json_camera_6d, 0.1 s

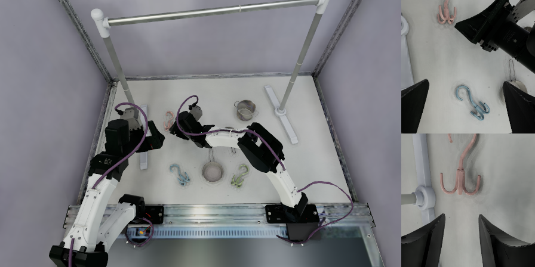R -118 -19 1060, -46 -31 84, 77 33 54, 41. L -186 17 862, 29 -42 86, 92 -13 -37, 91. Camera 973, -4 -49 -87
{"right": {"position": [-0.118, -0.019, 1.060], "rotation": [0.446, -0.891, -0.084, 0.771, 0.335, 0.542], "gripper": 0.041}, "left": {"position": [-0.186, 0.017, 0.862], "rotation": [-0.264, -0.898, -0.353, 0.922, -0.126, -0.367], "gripper": 0.091}}

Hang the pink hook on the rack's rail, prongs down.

{"right": {"position": [-0.126, -0.030, 1.052], "rotation": [0.460, -0.884, -0.089, 0.753, 0.334, 0.567], "gripper": 0.041}, "left": {"position": [-0.186, 0.017, 0.862], "rotation": [-0.264, -0.898, -0.353, 0.922, -0.126, -0.367], "gripper": 0.091}}
